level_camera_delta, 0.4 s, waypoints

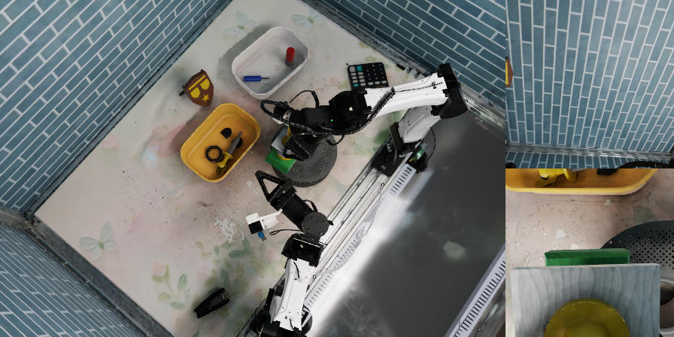R 112 1219 408, -44 90 -4, 53 29 80, 69. L 23 1121 292, -73 -6 68, -8 -98 -17, 90. Camera 1417, 0 96 27, 100 0 0

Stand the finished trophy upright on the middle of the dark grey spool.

R550505522527491483459 L500500500500500500501
